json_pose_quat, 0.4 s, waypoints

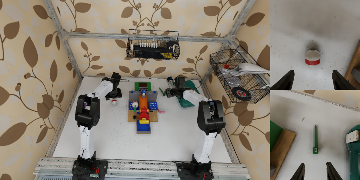R 524 -202 86, 61 25 -75, 37 -93 -1, 39. L 455 219 84, 27 9 -96, 29 -96 -1, 71. Camera -128 51 879, 64 1 -77, 3 -100 1
{"right": {"position": [0.524, -0.202, 0.086], "rotation": [0.070, -0.919, -0.173, -0.346], "gripper": 0.039}, "left": {"position": [0.455, 0.219, 0.084], "rotation": [0.027, -0.979, -0.146, -0.143], "gripper": 0.071}}

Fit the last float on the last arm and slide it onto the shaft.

{"right": {"gripper": 0.038}, "left": {"position": [0.448, 0.220, 0.073], "rotation": [0.021, -0.983, -0.137, -0.123], "gripper": 0.072}}
